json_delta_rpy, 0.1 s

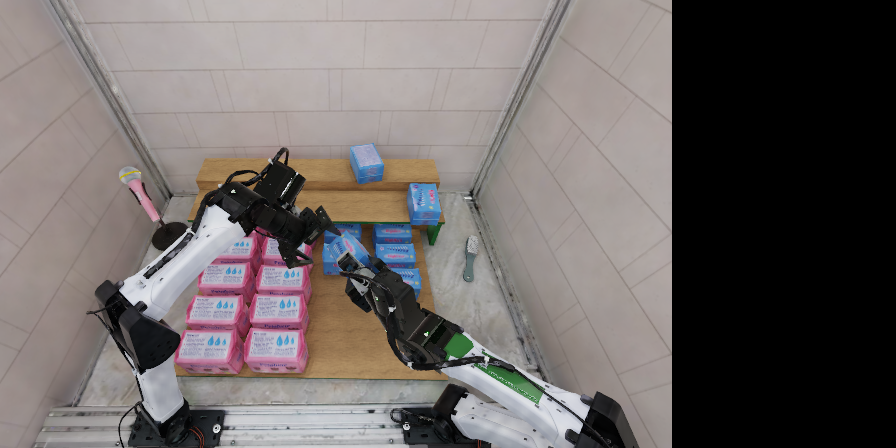R 285 -116 229, 89 32 -33, -46 74 -50, 57. L 319 -28 269, 13 -60 -79, -39 70 -60, 92. Camera -105 -59 860, 64 0 -77, -1 -100 -1

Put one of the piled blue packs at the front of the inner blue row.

{"right": {"position": {"x": -4.5, "y": 3.8, "z": -0.5}, "rotation": {"roll": -0.7, "pitch": 0.2, "yaw": 0.7}, "grip": 0.17}, "left": {"position": {"x": -4.3, "y": -1.4, "z": -0.6}, "rotation": {"roll": 0.4, "pitch": 0.5, "yaw": 0.6}}}
